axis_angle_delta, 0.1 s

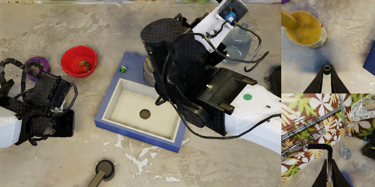R 381 -131 298, 89 -43 -15, -45 -80 -39, 11. L 280 208 15, 34 -1 -94, -2 -100 0, 17. Camera 4 0 696, 48 0 -88, 0 -100 0

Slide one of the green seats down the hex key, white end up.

right rotation: 0.72 -0.69 -0.03 0.1; gripper: 0.0
left position: 0.0 0.0 0.0; gripper: 1.6
